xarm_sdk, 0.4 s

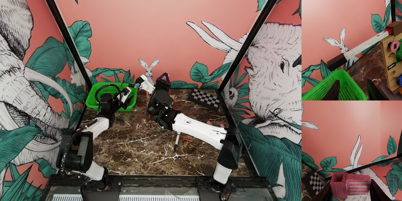R 382 -8 441, 96 -28 9, -17 -28 94, 55. L 451 183 255, 82 -56 -12, -56 -74 -37, 43. Camera -122 54 879, 64 0 -77, 1 -100 1
right.set_servo_cartesian([381.7, -8.3, 440.8, 84.5, -18.7, 75.6])
right.set_gripper_position(501)
left.set_servo_cartesian([450.5, 183.3, 254.6, -108.0, -67.0, -107.4])
left.set_gripper_position(390)

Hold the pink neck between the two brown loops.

right.set_servo_cartesian([399.9, 3.7, 395.1, 88.3, -5.3, 73.2])
right.set_gripper_position(127)
left.set_servo_cartesian([447.8, 185.2, 268.1, -132.6, -80.8, -85.2])
left.set_gripper_position(401)
